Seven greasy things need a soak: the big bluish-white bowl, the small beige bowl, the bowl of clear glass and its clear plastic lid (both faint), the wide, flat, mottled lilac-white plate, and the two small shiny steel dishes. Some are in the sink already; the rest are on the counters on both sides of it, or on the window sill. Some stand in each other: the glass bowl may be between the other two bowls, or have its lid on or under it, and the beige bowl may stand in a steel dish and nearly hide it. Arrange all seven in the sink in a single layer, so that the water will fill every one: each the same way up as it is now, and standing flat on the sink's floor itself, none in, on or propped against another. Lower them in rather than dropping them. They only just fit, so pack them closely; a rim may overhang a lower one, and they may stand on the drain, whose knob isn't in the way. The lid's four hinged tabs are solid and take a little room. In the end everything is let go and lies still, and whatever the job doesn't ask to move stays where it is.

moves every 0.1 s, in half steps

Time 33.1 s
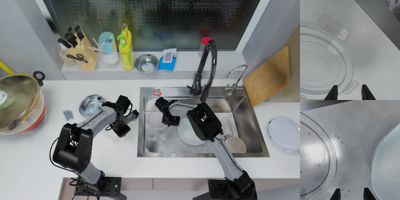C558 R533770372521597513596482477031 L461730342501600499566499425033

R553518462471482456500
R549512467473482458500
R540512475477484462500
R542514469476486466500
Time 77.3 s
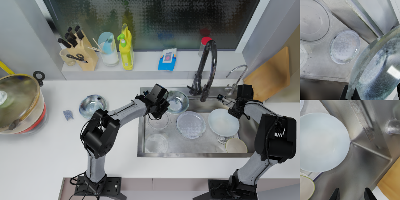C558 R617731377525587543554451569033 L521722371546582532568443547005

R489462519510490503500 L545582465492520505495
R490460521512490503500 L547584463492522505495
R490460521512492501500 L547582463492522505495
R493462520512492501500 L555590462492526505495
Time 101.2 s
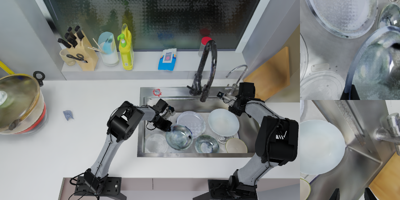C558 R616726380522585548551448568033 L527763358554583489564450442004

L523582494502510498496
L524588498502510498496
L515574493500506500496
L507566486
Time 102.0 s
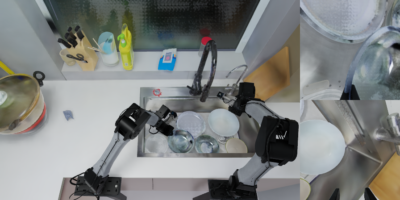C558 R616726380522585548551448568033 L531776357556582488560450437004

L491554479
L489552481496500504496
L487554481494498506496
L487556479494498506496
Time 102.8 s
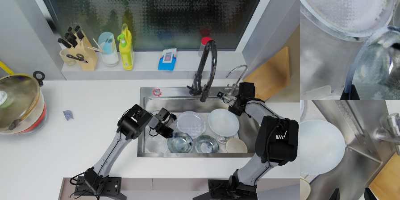C558 R616726380522585548551448568033 L531782356556582488559450436004

L491532485496498504496
L491532485496498504496
L491532485494498506496
L489530483494498506496
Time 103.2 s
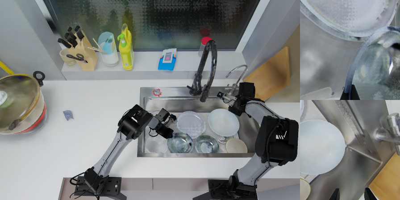C558 R616726380522585548551448568033 L531783356556582488559450436004

L491522487494498506496
L494510496
L494508498
L494508498
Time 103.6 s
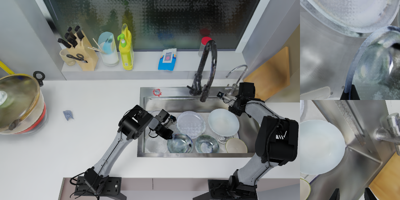C558 R616726380522585548551448568033 L531785355556582487560449438004

L494508498
L494508498
L496508498
L496506498
L494506498
L494506500
L494506498
L494506498
L494506498
L494504498
L494504498500500502528
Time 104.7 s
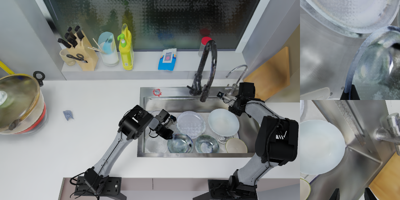C558 R616726380522585548551448568033 L531785355556582486560449438004

L496504498500500502528
L496504498500500500520
L506490502
L510482507502502494500
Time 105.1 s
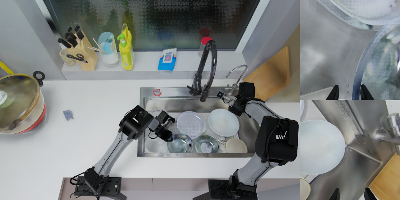C558 R616726380522585548551448568033 L529788353553584486562451439030

L510484507502502494500
L509466515502502494500
L508448523502502494500
L502434524502502494500
L500418524502502494500
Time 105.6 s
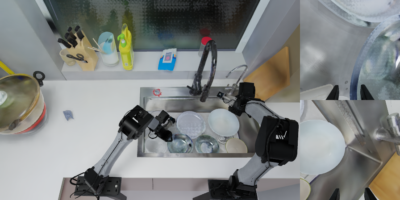C558 R616726380522585548551448568033 L529786353552584485562451439030

L502400526507500492500
L500394522506498494500
L509386511506498498539
L520380505508498501539
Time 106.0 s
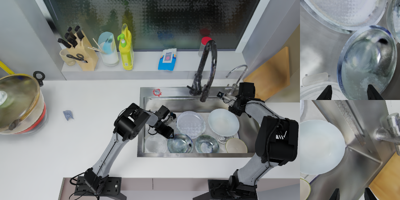C558 R616726380522585548551448568033 L529773355553584487561452437059

L522368498510496503521
L521360489512494505500
L515356483510494505500
L509354487510492505500
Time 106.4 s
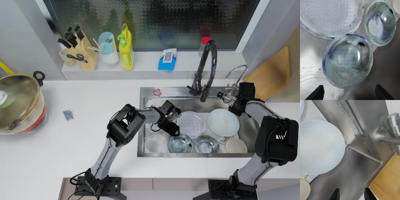C558 R616726380522585548551448568033 L533756353552585491561455435069

L501358488512492507500
L495362486512490507500
L495376482514490507500
L497386482516490503500
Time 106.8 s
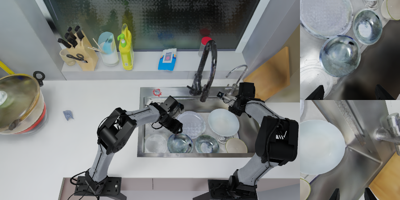C558 R616726380522585548551448568033 L533737350550586497563461433069

L497420492514490503500
L494452500508492503500
L492478505504492502500
L491486507502494502500
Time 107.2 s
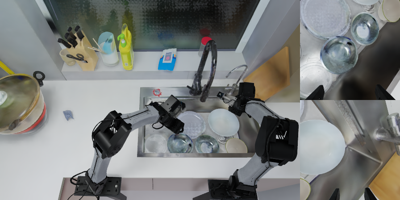C558 R616726380522585548551448568033 L534729348549587501564465432069

L495484508502494500500
L497482508502494498500
L500482506504496498500
L502480506
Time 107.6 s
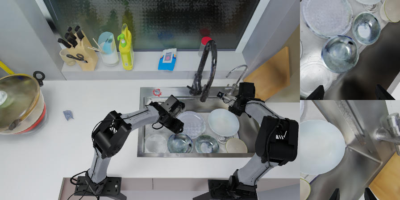C558 R616726380522585548551448568033 L533729348548588502566465433069

L502482504
L502488504
L502496502
hold
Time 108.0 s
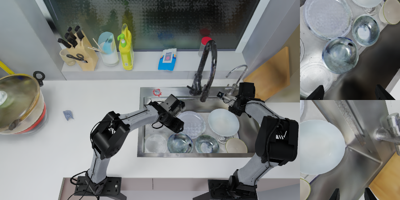C558 R616726380522585548551448568033 L533727349549587504566466433069

hold
hold
hold
hold
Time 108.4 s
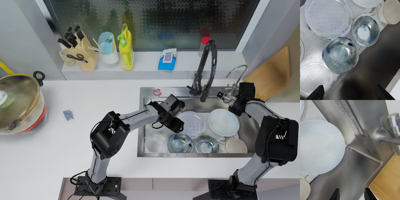C558 R616726380522585548551448568033 L533727349549587504566466433069

hold
hold
hold
hold
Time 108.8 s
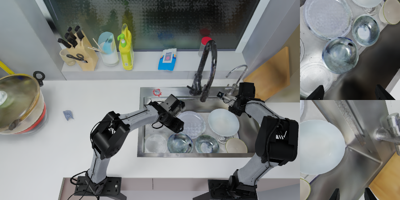C558 R616726380522585548551448568033 L533727349549587504566466433069

hold
hold
hold
hold
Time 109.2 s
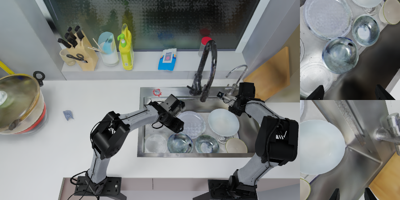C558 R616726380522585548551448568033 L533727349549587504566466433069

done
